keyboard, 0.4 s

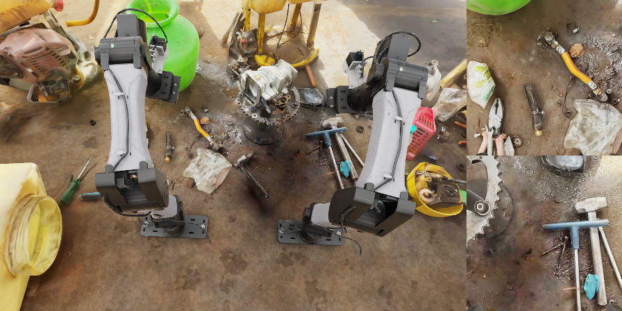R 302 570 460, -5 88 46, 100 3 6, 83. L -182 565 492, 7 90 43, 99 0 -15, 78. Camera 855, 2 88 47, 100 -2 0

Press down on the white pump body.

R> a23 f23 w21 i4 q14 j1 x16 L> d50 r7 w25 i2 e14 l1 x22
